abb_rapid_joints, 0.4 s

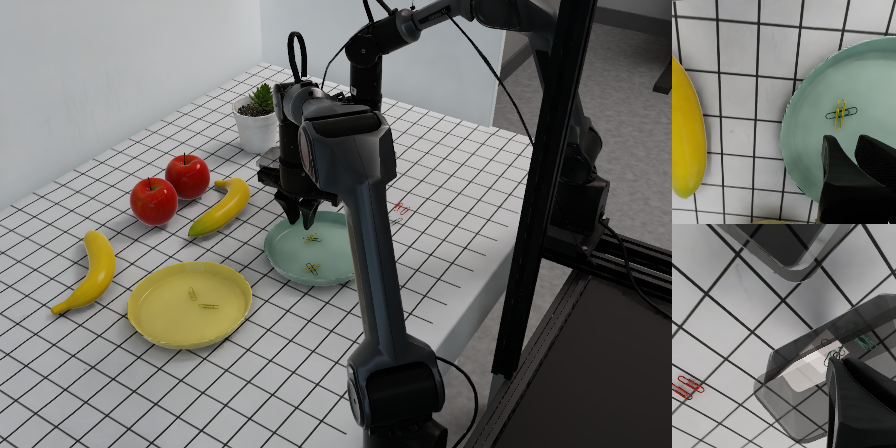R joints 6 115 -78 -2 56 -37, 385 -257 38, 2 1 -100, 70 -72 1, 6. L joints -42 125 -101 0 66 44, 345 -4 53, 3 -10 -99, -99 -10 -2, 20. Camera -249 799 776, 44 -67 -59, -83 -55 1
T_ROB_R: MoveAbsJ [6.3,114.6,-78.2,-2.1,55.7,-36.9], vmax, fine, tool0;
T_ROB_R: g_MoveTo 5.6;
T_ROB_L: MoveAbsJ [-42.1,124.9,-100.7,0.4,65.6,43.8], vmax, fine, tool0;
T_ROB_L: g_MoveTo 20.1;

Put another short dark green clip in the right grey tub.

T_ROB_R: MoveAbsJ [6.2,114.0,-78.1,-2.4,54.6,-37.1], vmax, fine, tool0;
T_ROB_R: g_MoveTo 0.0;
T_ROB_L: MoveAbsJ [-42.9,127.4,-103.1,-0.3,66.8,44.7], vmax, fine, tool0;
T_ROB_L: g_MoveTo 20.7;
